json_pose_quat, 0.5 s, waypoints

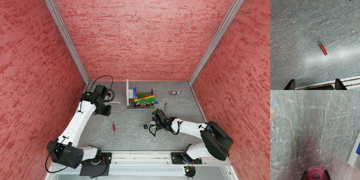R 253 -106 40, 46 23 -86, 81 29 51, 25. L 238 248 216, 20 -5 -98, -26 -97 -1, 54. Camera -126 56 892, 64 -1 -77, 0 -100 1
{"right": {"position": [0.253, -0.106, 0.040], "rotation": [0.128, 0.549, 0.791, 0.236], "gripper": 0.025}, "left": {"position": [0.238, 0.248, 0.216], "rotation": [0.010, 0.986, -0.131, 0.103], "gripper": 0.054}}

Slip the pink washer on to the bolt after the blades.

{"right": {"position": [0.311, -0.043, 0.083], "rotation": [0.274, 0.478, 0.737, 0.392], "gripper": 0.000}, "left": {"position": [0.237, 0.248, 0.216], "gripper": 0.055}}
